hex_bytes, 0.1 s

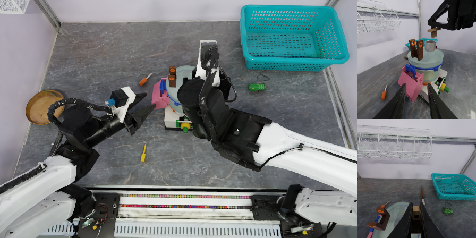R 53 421 318, 5 18 98, 100 -4 -4, 13. L -107 523 269, 78 13 61, 61 8 -79, 41. Camera 693, -3 92 38, 100 3 0

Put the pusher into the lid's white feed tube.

7ED7E47FB7F8829805FFF7FC80180080080080092E
